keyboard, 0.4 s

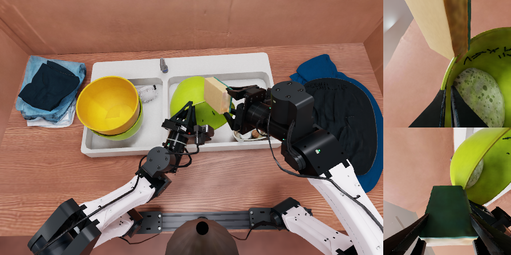R 70 515 285, -64 41 65, -5 82 -57, 55. L -24 581 302, 36 -19 91, 48 88 0, 5. Camera 887, -3 93 38, 100 4 0

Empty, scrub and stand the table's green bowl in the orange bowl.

R> d5 r27 w6 x40 L> x5
